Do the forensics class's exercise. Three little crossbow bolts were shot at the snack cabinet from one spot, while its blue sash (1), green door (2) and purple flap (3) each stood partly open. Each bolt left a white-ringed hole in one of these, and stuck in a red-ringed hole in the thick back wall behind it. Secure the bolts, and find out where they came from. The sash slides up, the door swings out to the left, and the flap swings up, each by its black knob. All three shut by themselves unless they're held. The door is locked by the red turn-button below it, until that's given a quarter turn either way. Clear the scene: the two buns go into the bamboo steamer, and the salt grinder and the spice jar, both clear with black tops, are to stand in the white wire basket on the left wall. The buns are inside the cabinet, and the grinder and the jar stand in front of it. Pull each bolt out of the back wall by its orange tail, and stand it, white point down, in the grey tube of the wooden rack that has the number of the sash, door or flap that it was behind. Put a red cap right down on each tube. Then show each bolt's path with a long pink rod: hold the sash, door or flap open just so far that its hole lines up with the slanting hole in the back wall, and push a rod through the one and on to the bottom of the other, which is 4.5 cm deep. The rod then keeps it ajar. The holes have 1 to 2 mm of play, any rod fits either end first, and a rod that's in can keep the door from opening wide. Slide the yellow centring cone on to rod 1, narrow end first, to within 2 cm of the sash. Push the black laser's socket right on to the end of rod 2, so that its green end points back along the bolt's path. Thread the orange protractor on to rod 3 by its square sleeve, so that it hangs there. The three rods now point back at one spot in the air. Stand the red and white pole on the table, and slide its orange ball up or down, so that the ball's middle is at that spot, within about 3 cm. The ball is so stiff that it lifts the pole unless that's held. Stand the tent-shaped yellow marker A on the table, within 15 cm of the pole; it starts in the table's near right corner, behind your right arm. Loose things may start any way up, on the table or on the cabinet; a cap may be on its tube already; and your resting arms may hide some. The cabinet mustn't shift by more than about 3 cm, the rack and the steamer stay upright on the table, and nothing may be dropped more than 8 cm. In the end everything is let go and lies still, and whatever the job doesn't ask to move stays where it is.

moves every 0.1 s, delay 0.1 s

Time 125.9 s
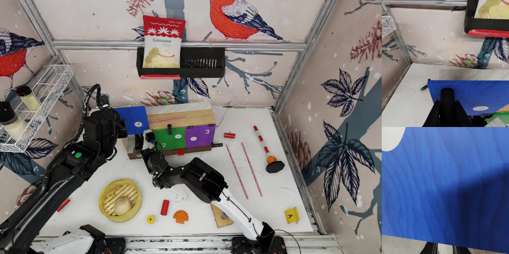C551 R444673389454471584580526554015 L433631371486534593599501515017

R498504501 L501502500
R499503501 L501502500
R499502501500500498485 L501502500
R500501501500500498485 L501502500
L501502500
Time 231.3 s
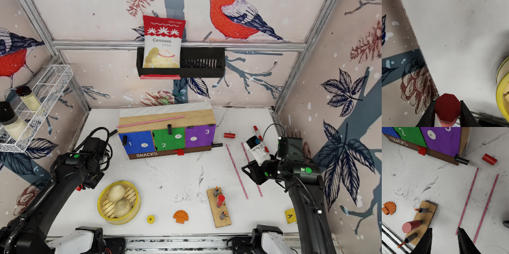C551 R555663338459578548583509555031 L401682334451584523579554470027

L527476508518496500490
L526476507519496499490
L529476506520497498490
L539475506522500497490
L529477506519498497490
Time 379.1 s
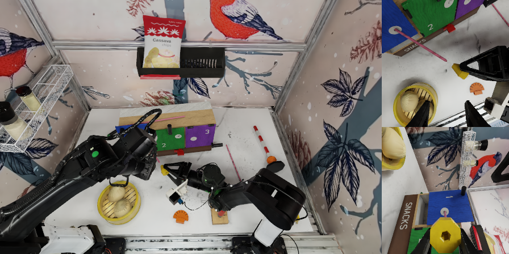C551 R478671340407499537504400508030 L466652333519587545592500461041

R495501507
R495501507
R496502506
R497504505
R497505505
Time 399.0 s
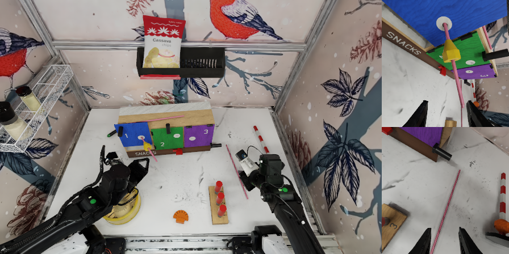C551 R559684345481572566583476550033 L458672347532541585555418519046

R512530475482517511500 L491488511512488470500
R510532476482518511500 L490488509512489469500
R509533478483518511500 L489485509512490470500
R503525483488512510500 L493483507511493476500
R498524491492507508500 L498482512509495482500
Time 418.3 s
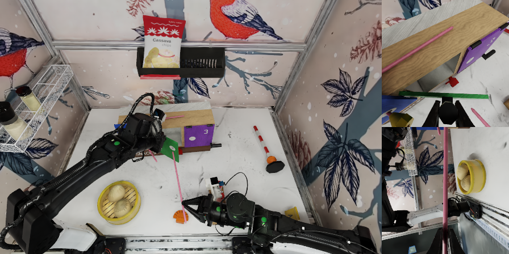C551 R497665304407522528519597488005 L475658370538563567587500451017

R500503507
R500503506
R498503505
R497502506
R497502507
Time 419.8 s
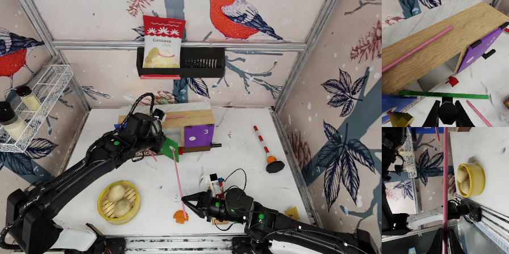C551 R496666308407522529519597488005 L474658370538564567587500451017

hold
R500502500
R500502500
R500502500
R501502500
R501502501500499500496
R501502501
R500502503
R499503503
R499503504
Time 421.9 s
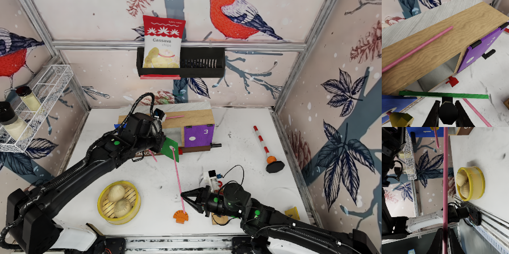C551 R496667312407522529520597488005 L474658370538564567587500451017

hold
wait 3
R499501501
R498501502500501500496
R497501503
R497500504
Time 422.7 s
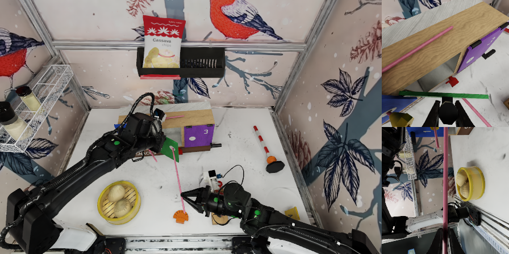C551 R495668312407522529519597489005 L475658370538564567587500451017

R495502515
R493503525
R491504534
R491502536
R490501536
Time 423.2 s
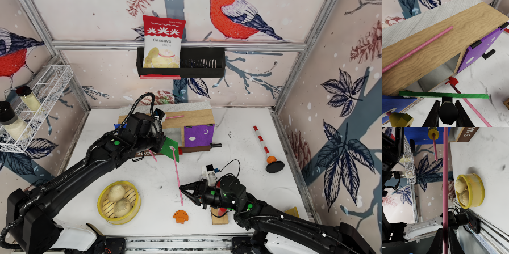C551 R493670322407522530520598490005 L475658370538564567587500451017

R490502536
R491504535
R492503531
R493502524
R494502519
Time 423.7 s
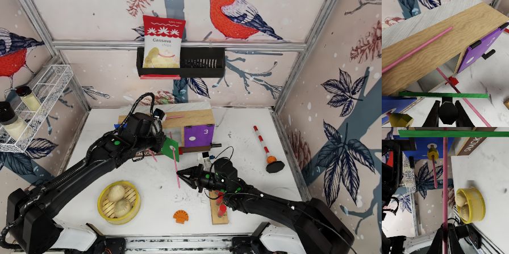C551 R490672337407522530519598489005 L475658370538564567587500451017

R494502517 L499501499
R494502516
R495502514 L499501499
R496501509
R496501508 L498501499
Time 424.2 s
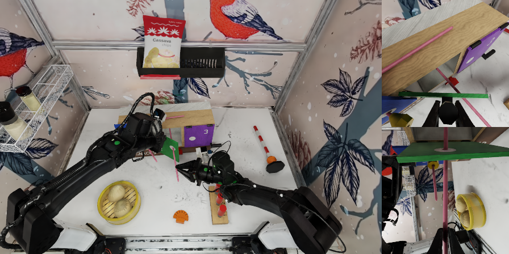C551 R489673342407521530519598489005 L475658370538564567587500451017

R496501509 L498501499
R495502511 L498501498
R495502511 L498501498
R495502509 L498501498
R496501506 L498501498
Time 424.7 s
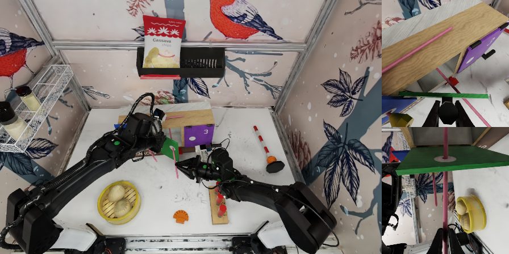C551 R489674345407521530519598489005 L475658370538563567587500451017

R497501504 L498501499
R498501503
R498500503
R498500503
R498501503
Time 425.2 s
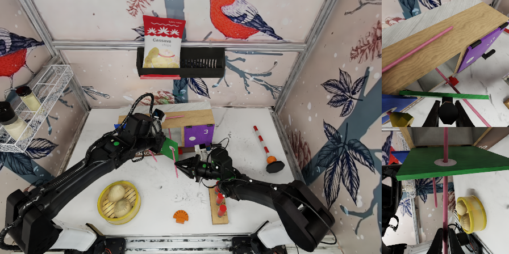C551 R488674346407521529519598489005 L474658370538563567587500451017

R499501502
hold
hold
hold
hold
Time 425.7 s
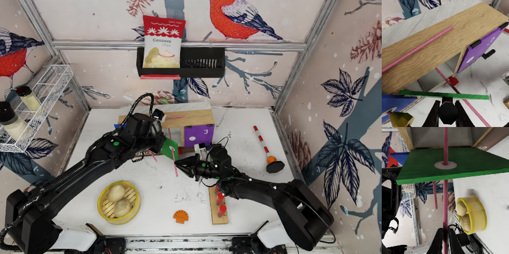C551 R488674346407522529519597488005 L474658369538563567587500451017

hold
R501501500500499499496
R501501501
R501500501
R501501502
R501501504
R500501505
R500501506
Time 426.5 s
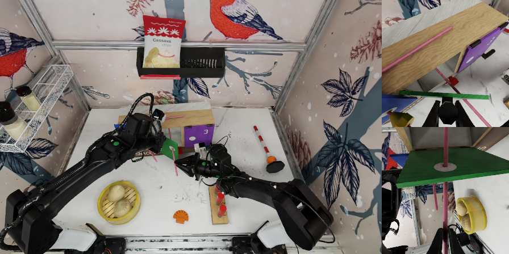C551 R488674347407523528520597487005 L474658369538563567587500451017

R499502506
R499502506
R499502507
R499502508
R499502508
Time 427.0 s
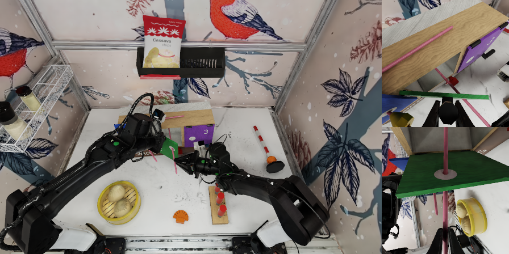C551 R487674350407523528520597487005 L474658369538563567587500451017

R499502509
R500502506
R500501505
R500501503
R500501502
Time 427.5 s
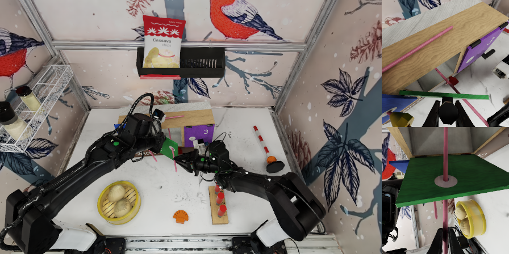C551 R487674352407523528521597489005 L474658369538563567587500451017

R500501502
R500501502
R500501502
hold
hold
R502500503500502501496
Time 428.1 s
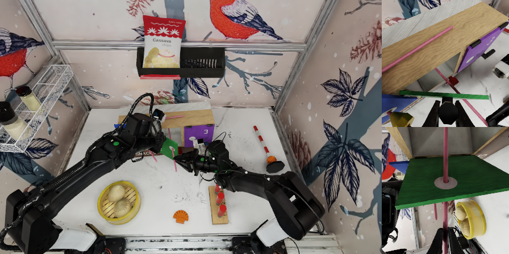C551 R487674352407523528520597489005 L474658369538563567587500451017

R504500504501503500496
R503500508501503500496
R502501511
R501501514
R501502515
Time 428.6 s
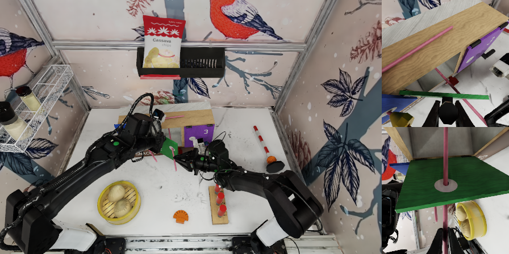C551 R487675353407522528520597489005 L474658369538563567587500451017

R501501514
R501501514
R501501512
R501501512
R501501512
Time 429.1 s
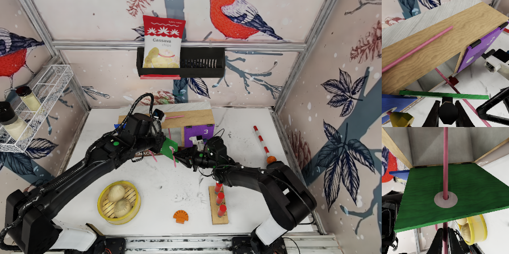C551 R486675357407522528519597489005 L474658369538563567587500451017

R501501511
R502500509
R503500506
R503500505
R503500505
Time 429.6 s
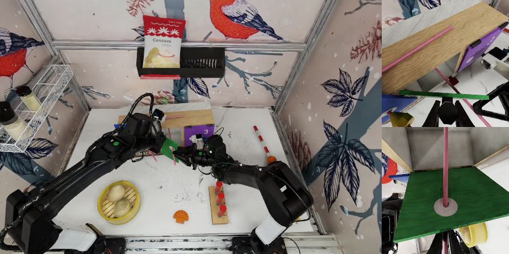C551 R485676359407522528520597489005 L474658369538563567587500451017

R503500505
R503500504
R502500504
R502500504
R502500504
R502500504
R502500504
R502500504
R502500504
R502500504
R502500504
R502500504
R502500504
R502500503
R502500503
R502499503
R502499502 L501500501
R502499501 L502500501
R502499501 L502500502
R502499501 L503500503
R502499501500502500522 L503500502500500501525
R502499501500502500522 L503500502500500501525
R501499500500501500517 L503499502500500500521
R496496493501497502500 L513488502504504496500
R496496493501497502500 L514483502505504494500
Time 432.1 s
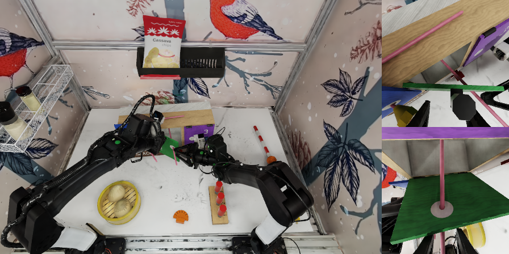C551 R487677362408524532521597487026 L471662369532569565589502454041

R496496494501497502500 L514483502505504494500
R496496494501497502500 L514483502505503494500
R496496494501497502500 L513484503505503495500
R496496494501497501500 L511485503505503495500
R504495495501497501500 L509490501503503496500
R512494496 L505495500502502498500
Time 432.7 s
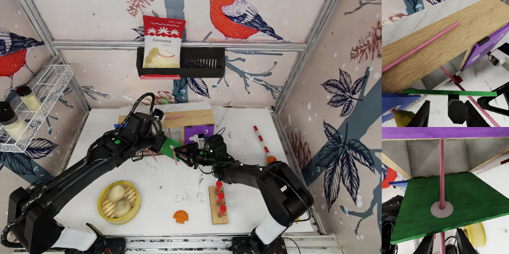C551 R487677361408524532520597487026 L473659371535565567588502453041

R516493495 L497487489
R519495495 L489478480501502500500
R518499495500497499500 L482469472501503501500
R513503494500496498500 L483473475
R511506487502493495500 L480475481500506505500
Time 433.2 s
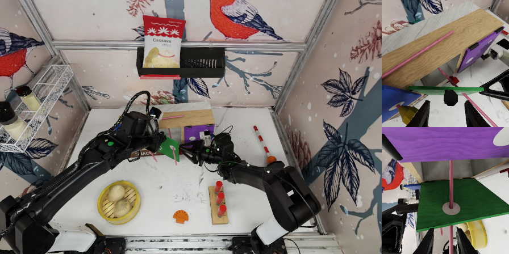C551 R493672364409520536518598490026 L472651367539561569587500451041

R511508482504491492500 L476480486499509509500
R514508480507490490500 L472478488499512511500
R510510482505491491500 L477485488499510510500
R509513481506490489500 L477484485500515511492
R508516479508489486500 L475485483499519513492
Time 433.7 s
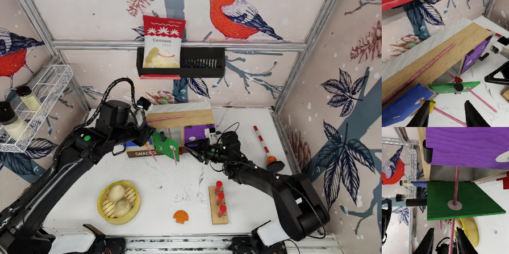C551 R498669363409521537523597502026 L465637365542559569582507444040

R507515480507490487500 L477488485499517512495
R509513480509489486505 L479491486499520512495
R511514481511488485505 L481503486496524514495
R514516482514487483500 L478508491495528514492
R514514482516486483500 L476510493495530512495
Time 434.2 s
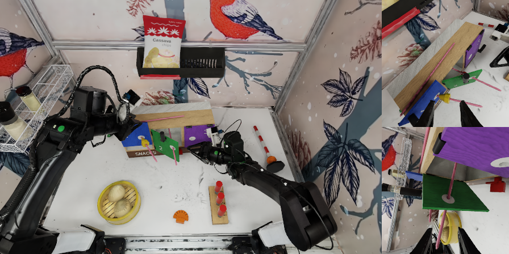C551 R503670361411529537537591519031 L455626364548560564569520430028

R513513483517485483500 L477515496496533508492
R512512484517484483500 L477518499496535504495
R511510486515484485505 L477520505497532499495
R510508487514484487505 L478520508499530495500
R508506487512485489500 L482519506500526492500
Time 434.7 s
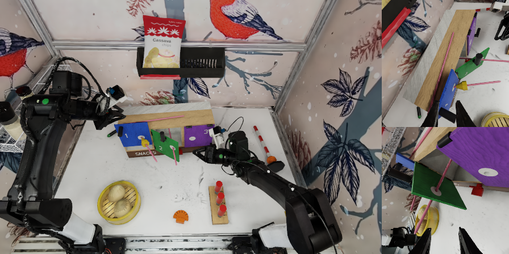C551 R509673360415538536551574543034 L441628371559564549543526414019

R507506486511485490500 L483519506501523490500
R506505487510485491500 L484519508502519489500
R507504488510485491500 L482521511503517488500
R504503487506487494500 L488516506501513490500
R505504488507486494500 L488519507501511489500
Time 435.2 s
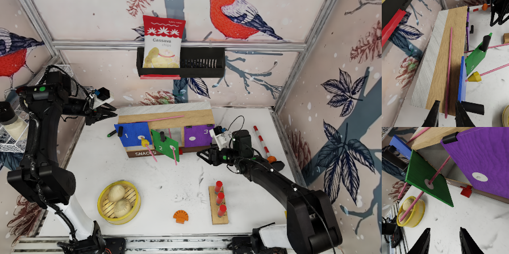C551 R514675360418544536556556561035 L430637381573557538525529408018

R506505488507485493500 L488521507500510489500
R506504489508485493500 L487522508499508488500
R508506491510483492500 L490527505495506489500
R509510491511481491505 L497529499492504490500
R512513493512480490506 L503526493491503491500
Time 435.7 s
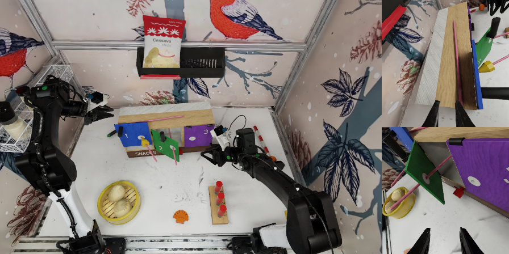C551 R519675362419547536555537575038 L425645387579551534519532407018

R511514492512479490500 L504527492489502491500
R511513492513478490500 L503520493490501493500
R511513493513478491500 L503512494492500493500
R511512495514477492500 L503509494493500493500
R511513496513477492500 L503509493492500493500
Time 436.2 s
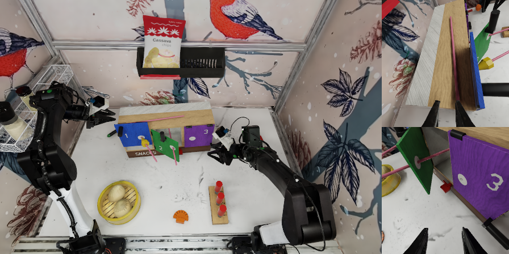C551 R526678366422552535547512587041 L425650387580551531518529406018

R511513497513477493500 L503507492492500493500
R510513498513476494500 L503506492492500493500
R510514499513476495500 L503506492493500494500
R510514501513476495500 L501505494494500496500
R510515503513477496500 L500504496496500498500
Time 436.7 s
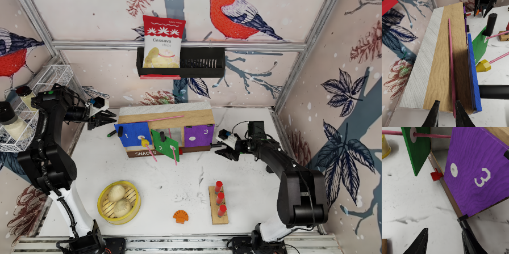C551 R533682373425557533528483594041 L426651386583549529519524405018

R510515504513477497500 L499501498
R509517505512478498500
R507516503510479499500
R504514500507482501500
R498508492502486504500
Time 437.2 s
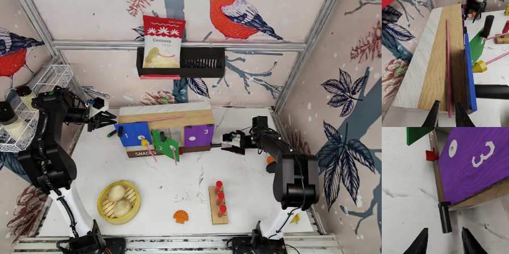C551 R541688382426560532505458591041 L426652385583548527520520404018

R496507490500488505500
R495506490498489506500
R496507493497490506500
R497508492496491506500
R496507490495492507500
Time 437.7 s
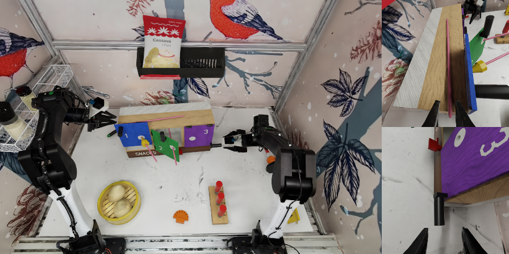C551 R543691385426560531494448585041 L426652385583548527520521404018

R495507490495492507500
R495507490495492507500
R495506490494492507500
R493505487493494508500
R492503485491495509500
